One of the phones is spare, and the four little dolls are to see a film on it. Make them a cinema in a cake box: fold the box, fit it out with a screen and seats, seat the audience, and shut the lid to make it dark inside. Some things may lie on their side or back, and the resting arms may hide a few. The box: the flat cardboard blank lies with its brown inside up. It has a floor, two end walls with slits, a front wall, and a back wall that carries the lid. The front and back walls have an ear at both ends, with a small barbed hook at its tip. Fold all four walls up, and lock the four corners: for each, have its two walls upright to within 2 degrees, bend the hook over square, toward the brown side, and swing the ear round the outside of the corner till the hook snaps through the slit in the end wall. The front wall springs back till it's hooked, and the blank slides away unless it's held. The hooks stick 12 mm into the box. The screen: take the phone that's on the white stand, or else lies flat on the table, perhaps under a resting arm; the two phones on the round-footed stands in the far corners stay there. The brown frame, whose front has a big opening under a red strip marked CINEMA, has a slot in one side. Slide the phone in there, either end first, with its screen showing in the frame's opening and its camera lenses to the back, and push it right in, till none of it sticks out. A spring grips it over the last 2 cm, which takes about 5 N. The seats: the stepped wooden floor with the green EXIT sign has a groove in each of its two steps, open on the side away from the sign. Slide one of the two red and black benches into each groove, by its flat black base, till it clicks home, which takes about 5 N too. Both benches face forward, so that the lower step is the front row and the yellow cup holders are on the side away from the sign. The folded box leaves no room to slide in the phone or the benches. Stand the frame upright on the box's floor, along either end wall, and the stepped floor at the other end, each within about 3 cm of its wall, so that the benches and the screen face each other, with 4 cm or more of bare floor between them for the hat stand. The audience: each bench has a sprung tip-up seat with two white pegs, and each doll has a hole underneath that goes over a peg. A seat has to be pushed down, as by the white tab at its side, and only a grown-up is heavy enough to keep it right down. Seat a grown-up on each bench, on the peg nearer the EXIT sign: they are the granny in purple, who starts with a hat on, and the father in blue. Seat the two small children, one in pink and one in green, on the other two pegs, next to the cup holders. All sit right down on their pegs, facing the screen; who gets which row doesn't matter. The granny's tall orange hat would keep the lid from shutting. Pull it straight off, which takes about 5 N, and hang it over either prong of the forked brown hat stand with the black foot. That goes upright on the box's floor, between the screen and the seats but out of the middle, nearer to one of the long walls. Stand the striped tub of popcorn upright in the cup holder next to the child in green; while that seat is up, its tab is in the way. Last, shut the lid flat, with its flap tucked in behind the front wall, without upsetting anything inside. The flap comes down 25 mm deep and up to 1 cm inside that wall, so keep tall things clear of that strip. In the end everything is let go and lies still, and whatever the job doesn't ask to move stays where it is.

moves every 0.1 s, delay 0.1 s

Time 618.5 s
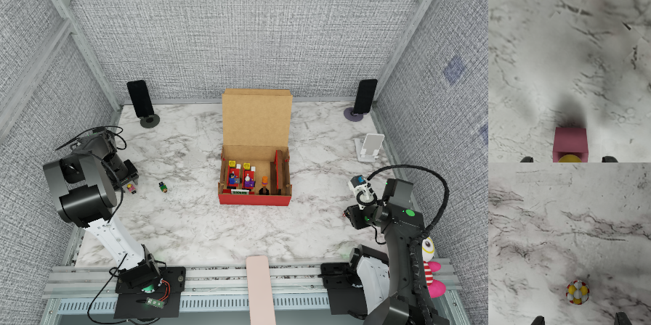C556 R583697338486586549596499528040 L396707364500600498575501566042

L500503502
L501502501501502500492
L501502501501502500492
L501501500501502500492
hold
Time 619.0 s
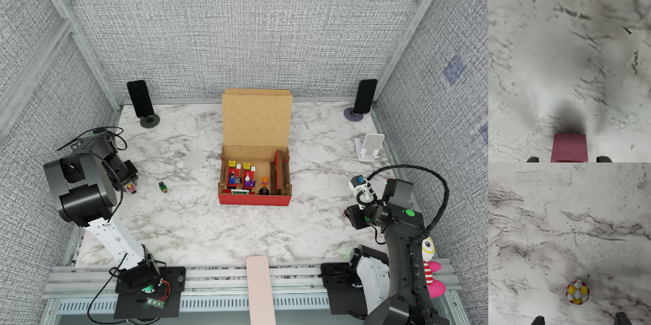C556 R583697338486586549596499528040 L396708365500600499576501565034

hold
hold
hold
hold
L500499501500500500492
